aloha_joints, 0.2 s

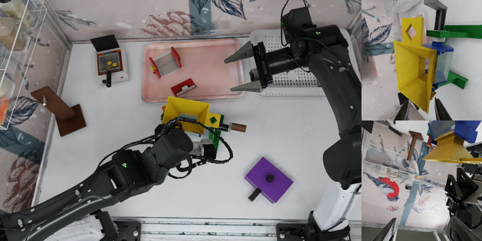R joints 12 114 114 -74 -73 87, 371 -69 316, -11 95 -28, -93 -20 -32, 70. L joints -57 70 59 -37 -31 54, 250 75 232, 74 -21 -64, -64 6 -77, 32. Camera -11 7 905, 40 8 -91, 2 -100 -8
[-0.991, 1.217, 1.023, -0.639, -0.543, 0.944, 0.34, 0.204, 1.991, 1.992, -1.287, -1.266, 1.520, 0.74]

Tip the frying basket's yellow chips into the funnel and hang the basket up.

[-0.893, 1.142, 1.023, -0.642, -0.510, 0.822, 0.34, 0.204, 1.991, 1.992, -1.287, -1.266, 1.520, 0.74]
